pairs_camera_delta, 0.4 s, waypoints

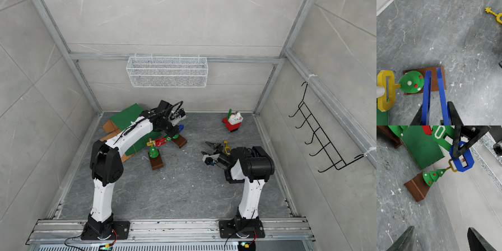R 95 123 924, -78 -45 42, 30 -87 -38, 62. L -64 32 913, 43 27 86, 64 58 -50, 25. Camera 876, 2 -65 -76

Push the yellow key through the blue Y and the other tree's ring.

R: position x=+45 y=-7 z=+4 rotation rx=-14.2 ry=+0.8 rz=+21.1 grip=+1 | L: position x=-4 y=+0 z=+25 rotation rx=-0.1 ry=-3.3 rz=-2.2 grip=-13
